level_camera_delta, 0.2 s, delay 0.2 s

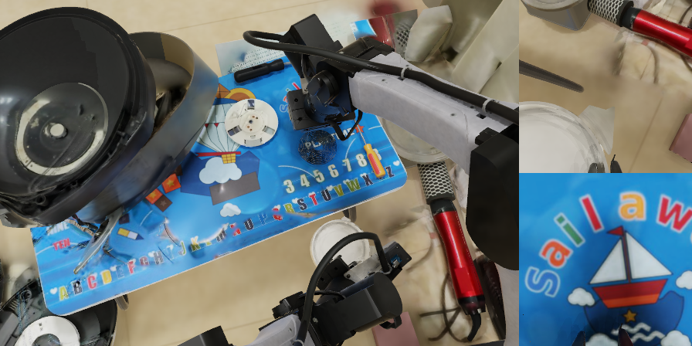R 92 686 370, -5 96 27, 98 -1 22, 19. L 170 743 113, 46 71 53, 66 13 -74, 6. Camera 703, 0 93 36, 100 0 0

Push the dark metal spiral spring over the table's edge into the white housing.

R500500500500500500499 L506483504503499497494
